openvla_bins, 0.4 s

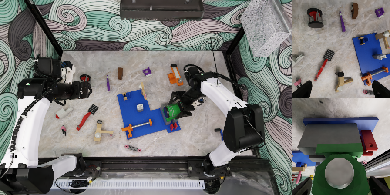R 140 59 848, -49 54 69, 27 84 -46, 86. L -284 -24 734, 18 1 98, 98 -9 -17, 94. Camera 890, 1 -48 -88

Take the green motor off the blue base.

125 133 132 127 129 127 233 128 128 128 128 128 128 255
